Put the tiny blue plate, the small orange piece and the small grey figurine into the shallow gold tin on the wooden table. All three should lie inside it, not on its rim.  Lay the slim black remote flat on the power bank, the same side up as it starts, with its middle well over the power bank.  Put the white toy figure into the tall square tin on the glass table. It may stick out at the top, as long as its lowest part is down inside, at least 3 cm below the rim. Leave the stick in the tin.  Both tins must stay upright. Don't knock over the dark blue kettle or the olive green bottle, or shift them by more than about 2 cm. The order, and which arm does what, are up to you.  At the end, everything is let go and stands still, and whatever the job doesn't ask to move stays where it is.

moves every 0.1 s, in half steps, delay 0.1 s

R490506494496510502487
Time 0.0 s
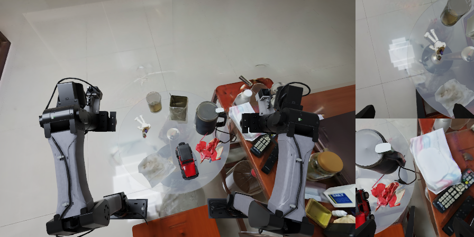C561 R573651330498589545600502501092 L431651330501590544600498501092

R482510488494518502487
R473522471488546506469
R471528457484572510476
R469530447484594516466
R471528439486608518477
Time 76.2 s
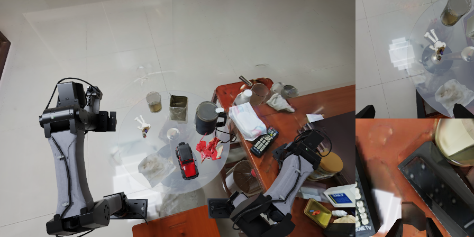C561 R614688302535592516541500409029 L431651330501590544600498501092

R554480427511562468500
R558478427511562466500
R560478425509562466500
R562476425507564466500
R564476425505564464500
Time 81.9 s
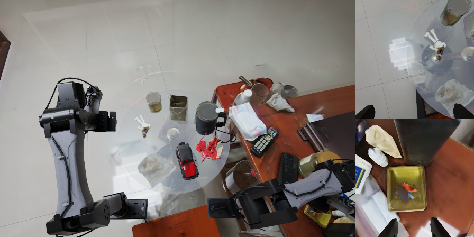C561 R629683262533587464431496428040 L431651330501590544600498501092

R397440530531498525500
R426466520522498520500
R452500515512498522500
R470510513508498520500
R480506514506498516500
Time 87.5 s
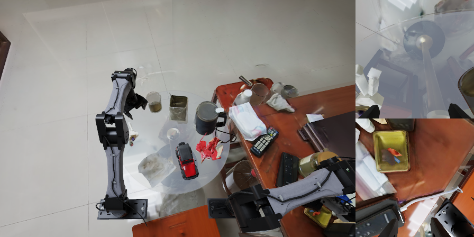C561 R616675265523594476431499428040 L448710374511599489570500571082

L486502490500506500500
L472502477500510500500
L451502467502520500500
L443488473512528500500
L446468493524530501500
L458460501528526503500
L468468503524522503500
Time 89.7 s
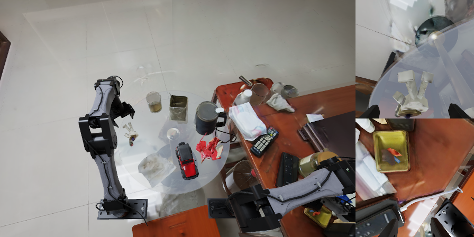C561 R616675265523594476431499428040 L433710362510599488580499560082

L500506500
L502504500
L502504500
L502504498
L502504498
L502504498
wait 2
L504512500498502500500
L508520502498506500500
L514534504500510500500
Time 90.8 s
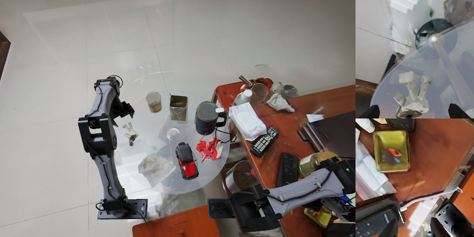C561 R616675265523594476431499428040 L433710362510599489581499559082

L518544506500512500500
L518550508500512500500
L516550510500510500500
L510552508500506500500
L506558504
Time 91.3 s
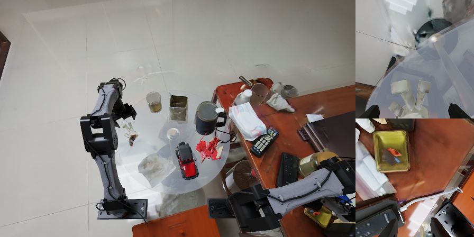C561 R616675265523594476431499428040 L434716363509599490583498555082

L506550504
L506538504
L506530504
L506528500494504500500
L506528498494504500491
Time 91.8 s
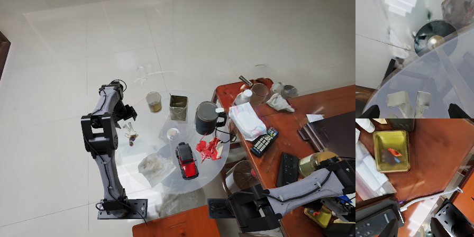C561 R616675265523594476431499428040 L434718364509599491583497555082

L506528496494502500491
L506522498496502500482
L504512498496502500482
L502504498498500500482
L500502500500500500482
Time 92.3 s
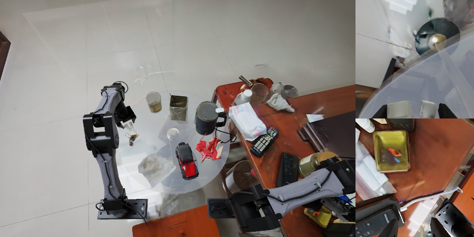C561 R616675265523594476431499428040 L435722363509599488584499554053

L500498500500500500482
L500498500500500500482
L500498500500500500491
L500498500500500500491
L500486500500500500491
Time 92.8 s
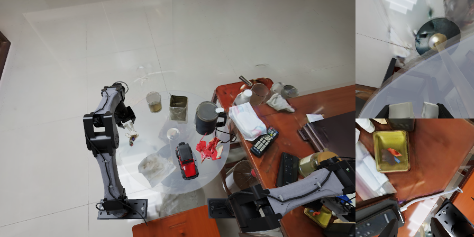C561 R616675265523594476431499428040 L435722363509599488584499554053

L500474500
L500444500
L500416500
L500394496
L500388486
L502414478494500500490
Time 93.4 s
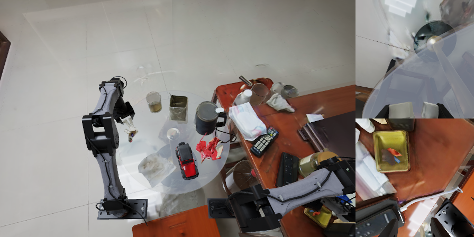C561 R616675265523594476431499428040 L435712367509599492584497554053

L503442472492500500490
L503464470492500500490
L500468478
L500468484
L500468486
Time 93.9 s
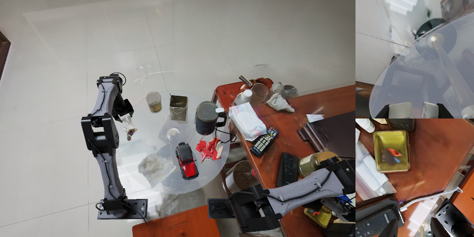C561 R616675265523594476431499428040 L435708365509599488584499554052

L500470490
L500472496
L500474500
L500480502
L500490502
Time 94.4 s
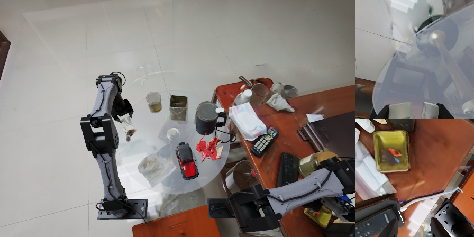C561 R616675265523594476431499428040 L435705363509599488584499554052

hold
L500504500
L500506500
L500506500
L500506500
L500506500
L500506500
L500506500
L500506500
L500506500
L500506500
L500506500
L500506500
L500504502
L500502502
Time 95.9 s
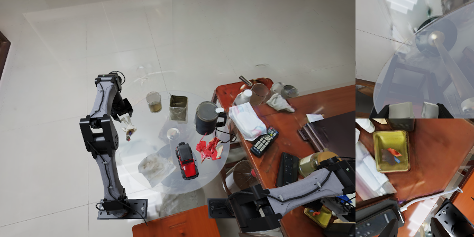C561 R616675265523594476431499428040 L435704363509599488584499554052

hold
L493478538520510510490
L488456572542520521490
L508412580561530527490
L528368579577536530490
L549338565587536528490
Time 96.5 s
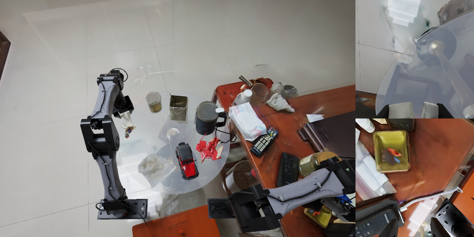C561 R616675265523594476431499428040 L437698369499600506590499543052

L557334565591536526490
L559346567594532522490
L560354573594530520490
L566352569596526516490
L572338570602524510490
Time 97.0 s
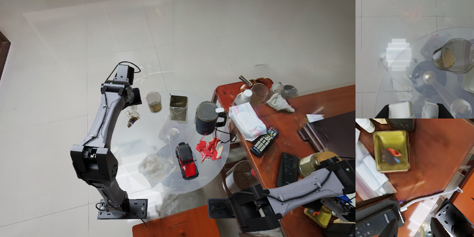C561 R616675265523594476431499428040 L449674372494587549598496520052

L577324562608520504490
L579314556614516499490
L583318546612512492490
L583324536608508486490
L585352528592504482490
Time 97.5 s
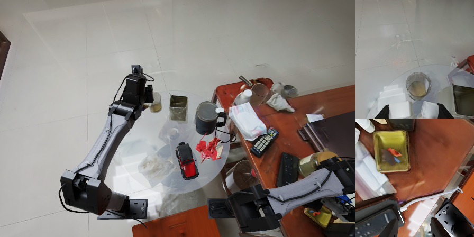C561 R616675265523594476431499428040 L468653376504548588600493500052

L588378520580502480490
L598414520558502481490
L606444522544502485490
L609462530532502487490
L609484538524504487490
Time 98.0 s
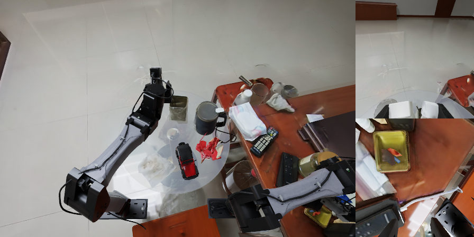C561 R616675265523594476431499428040 L490647376512525596599491490052

L587492536518504488490
L567484530516504488490
L537460525518500484490
L522446522520498482490
L514438522522496482490
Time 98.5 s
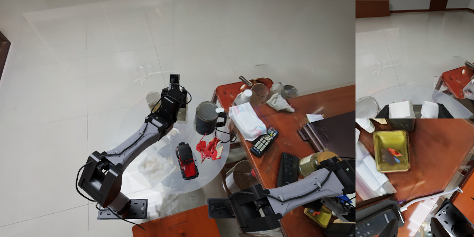C561 R616675265523594476431499428040 L501657378515529594599494486052

L514438522520496482490
L514440522520498482490
L516442520520498482490
L514452516516498484490
L508466512512498488490
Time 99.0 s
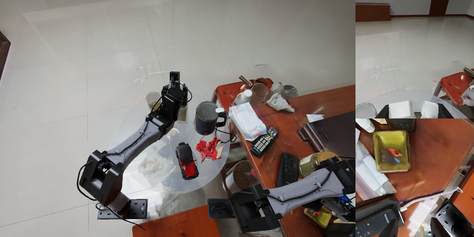C561 R616675265523594476431499428040 L502652380515523596599491487052

L506478508508500492490
L502488504506500494490
L500494502
hold
L500506500
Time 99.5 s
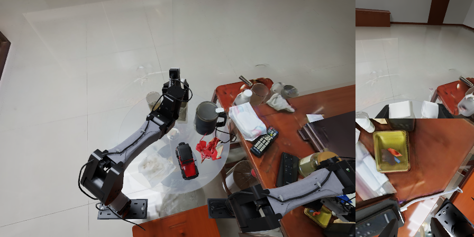C561 R616675265523594476431499428040 L503649381516518597598487487052

L500508500
L500508500
L498506498
L498506498
L498506498
L498506498
L498506498
L498506498
L498506498
L498506498
L498506498
L500506498
L500510498
L498514498
L500516500
L500514500
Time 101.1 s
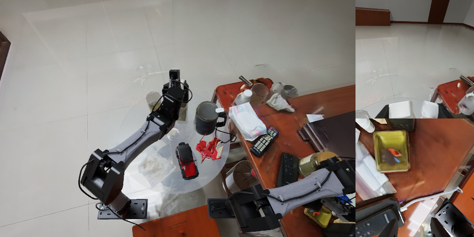C561 R616675265523594476431499428040 L502651381515520597598488487052

L502508502
L502510502
L502512502
L502514502
L502516504
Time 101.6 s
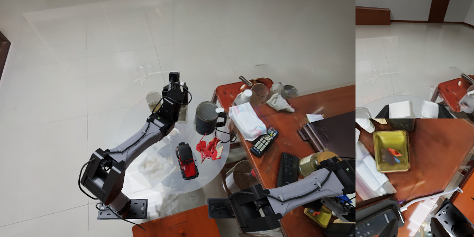C561 R616675265523594476431499428040 L502654380515520597598488487052

L504516504
L504516504
L504518504
L504518504
L504518504
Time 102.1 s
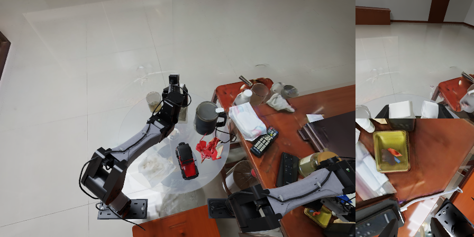C561 R616675265523594476431499428040 L502657380515519597598488487052

L504518504
L504520504
L504518504
L504518504
L504518502
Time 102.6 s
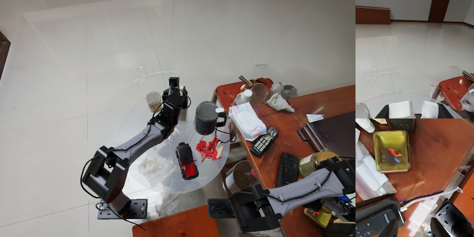C561 R616675265523594476431499428040 L502660380515520597598488487052

L504518502
L504520502
L504520504
L504520502
L504520502
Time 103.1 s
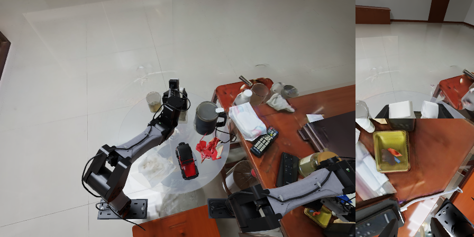C561 R616675265523594476431499428040 L502663380515519597598488487052

L504520502
L504518502
L504518502
L504518502
L504518502
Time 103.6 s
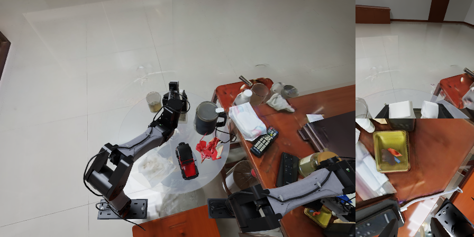C561 R616675265523594476431499428040 L502667380516519597598488487052

L506520502
L506520502
L504518502
L504518500
L504518500
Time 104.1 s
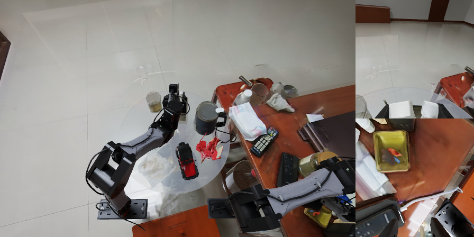C561 R616675265523594476431499428040 L502670380516519597598488487052

L504518500
L506520500
L506520500
L506520500
L506520500
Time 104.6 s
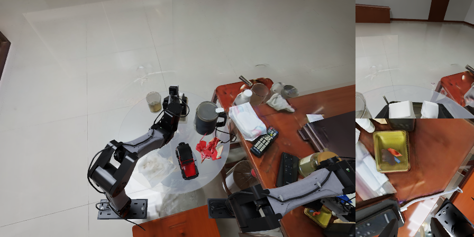C561 R616675265523594476431499428040 L502673380516519597598488487052

L506520500
L504518500
L504518500
L504520500
L506518500
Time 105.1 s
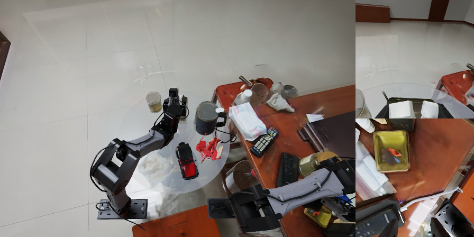C561 R616675265523594476431499428040 L502676380516519597598488487052

L506520498
L504522498
L504520498
L504520500
L504520500
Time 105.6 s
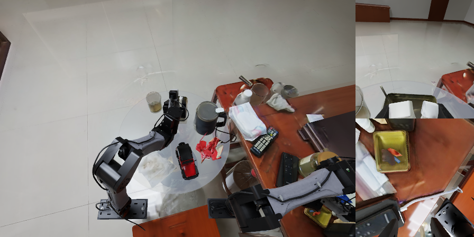C561 R616675265523594476431499428040 L502680380516519597598488486052

L504520500
L504514500
L504508500
L504504500
L504504498
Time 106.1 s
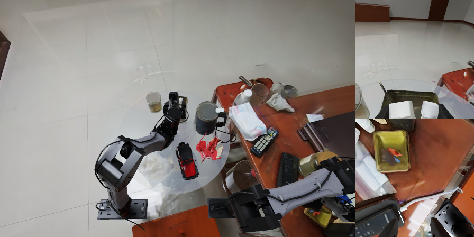C561 R616675265523594476431499428040 L502681380516519597598488486052

L504506498
L504506498
L504506500
L502504500
hold
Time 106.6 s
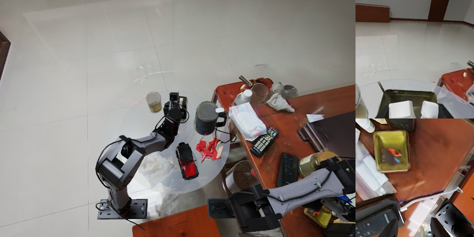C561 R616675265523594476431499428040 L502682380516519597598488486052

hold
hold
hold
hold
L500500500498500500514
L500500500498500500512
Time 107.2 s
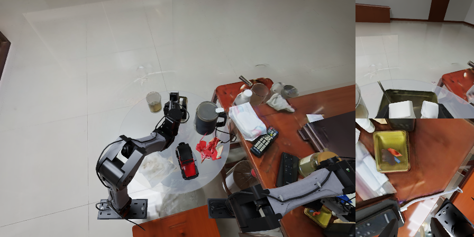C561 R616675265523594476431499428040 L502682380515519597598488487055

L500500500498500500508
hold
hold
hold
L498490494
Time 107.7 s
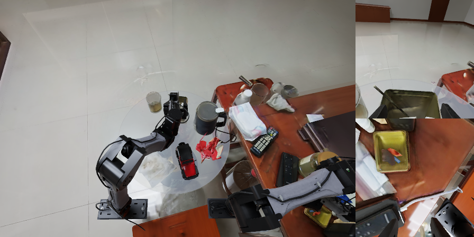C561 R616675265523594476431499428040 L502682380515519597598487487064

L498478486
L497460474
L493438462
L487422448
L483424440
L480438428
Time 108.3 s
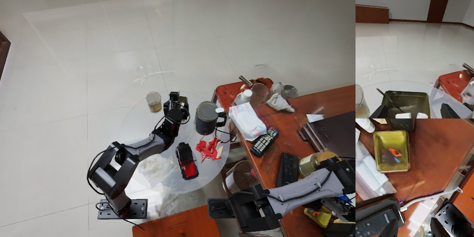C561 R616675265523594476431499428040 L503671373517517597598486485064

L478450419496498506500
L476456413494498506500
L474456411494496506500
L475474439494496506500
L479496468494494506500
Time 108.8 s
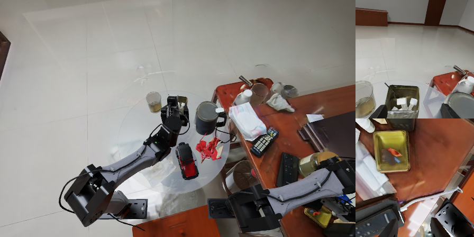C561 R616675265523594476431499428040 L502660359518515597598485484064

L480516490492494508500
L484522494492496508500
L488516494494498506500
L490514494496498506500
L490508496
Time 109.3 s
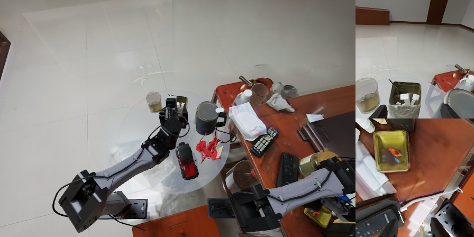C561 R616675265523594476431499428040 L500661357516518597598487486064

L492500496
L496494498
L496490498
L498492500
L500496500
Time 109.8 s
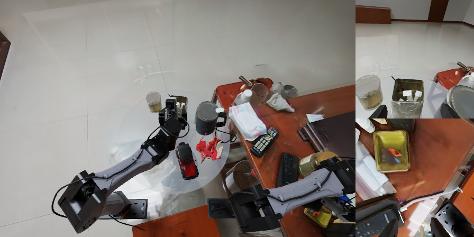C561 R616675265523594476431499428040 L499661356515519597598488487064

hold
hold
hold
hold
hold
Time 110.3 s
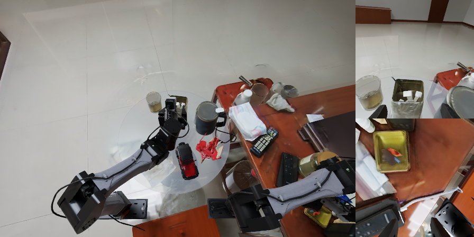C561 R616675265523594476431499428040 L499661356515519597598488487064

hold
hold
hold
hold
hold
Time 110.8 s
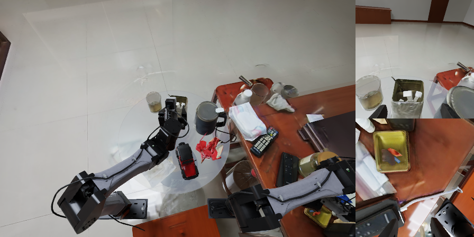C561 R616675265523594476431499428040 L499661356515519597598488487064

hold
hold
hold
hold
hold
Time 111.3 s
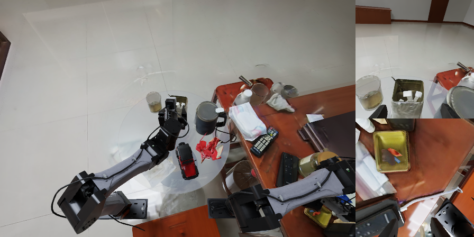C561 R616675265523594476431499428040 L499661356515519597598488487064

done
